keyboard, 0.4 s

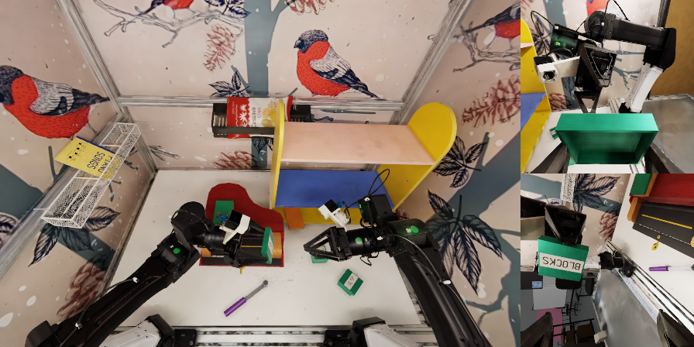R 144 537 221, -93 36 -3, 34 90 26, 94. L 21 512 220, 99 1 -17, -17 -1 -99, 63. Camera 875, 2 75 67, 100 -2 0

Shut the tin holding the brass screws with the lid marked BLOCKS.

R> a54 r10 s6 k9 j2 L> x40
